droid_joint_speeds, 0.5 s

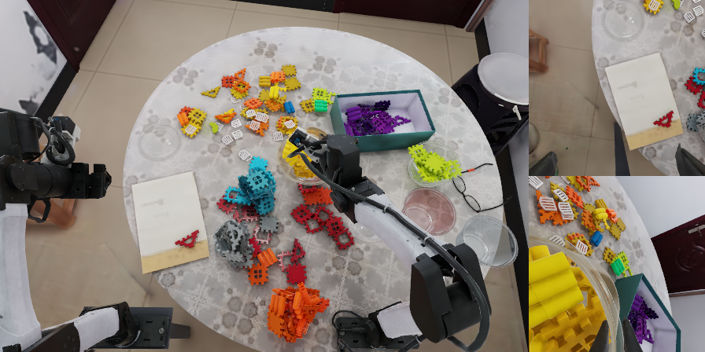R joints 21 91 56 8 12 -49, 456 -171 196, 89 12 -44, 43 -52 74, 9. L joints 11 77 98 -85 7 10, 272 346 314, 45 -2 -89, -1 -100 2, 92. Camera -17 -10 927, 44 -2 -90, 1 -100 2

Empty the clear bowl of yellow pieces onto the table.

[0.15, 0.02, -0.51, 1.06, 0.14, -0.63, 1.00, 0.00, 0.00, 0.00, 0.00, 0.00, 0.00, 0.00]
